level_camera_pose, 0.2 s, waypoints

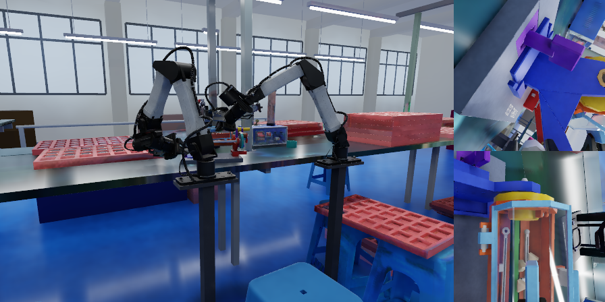R -42 135 1282, -58 55 60, -12 -79 61, 8. L -183 223 1213, 61 35 71, -8 -87 49, 18. Camera 288, 0 18 98, 100 0 0
R490534571442555560488421561008 L454556553561535571492413549018

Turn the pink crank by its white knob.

R490531573442565549487434574000 L454556553561535571492414550013
